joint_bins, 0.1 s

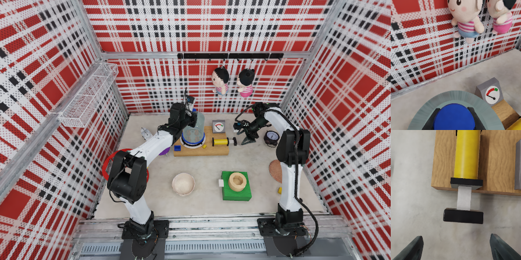R joints 3 129 118 -79 -30 -93, 434 -194 108, -4 49 -87, 99 10 1, 75. L joints -23 97 75 5 3 3, 488 84 267, 85 -43 -30, -46 -89 -3, 31. Camera -140 91 837, 66 -2 -75, -2 -100 1

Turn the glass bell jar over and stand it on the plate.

128 128 128 128 128 128 206 128 128 128 128 128 128 54
